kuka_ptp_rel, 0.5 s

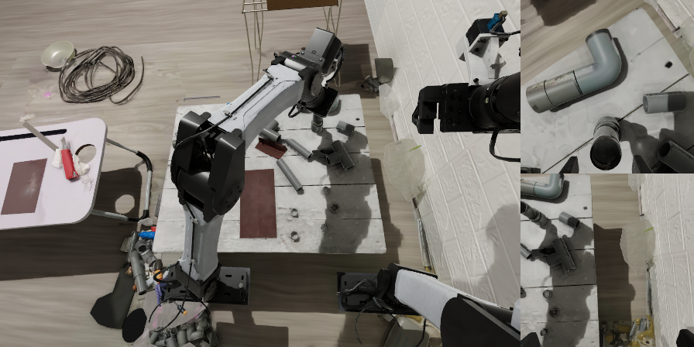R joints -12 77 97 -84 -6 -11, 273 -254 306, 45 1 -89, 0 -100 -1, 95. L joints -32 123 106 -45 0 0, 452 -68 118, 40 -25 -88, -53 -85 0, 39. Camera 0 0 700, 39 12 -91, 5 -99 -11

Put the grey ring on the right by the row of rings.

L: PTP_REL {A1 1.97, A2 -4.39, A3 0.77, A4 -5.34, A5 -0.60, A6 -1.13}
L: GRIP(39.9)
